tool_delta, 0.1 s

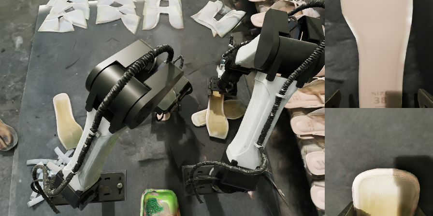R 266 733 306, -1 100 -3, 100 1 -9, 69. L 22 715 253, -3 94 35, 100 2 4, 93. Camera 749, 3 95 30, 100 -3 0

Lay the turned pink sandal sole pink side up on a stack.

R498490445503504495485 L518489455487488483501
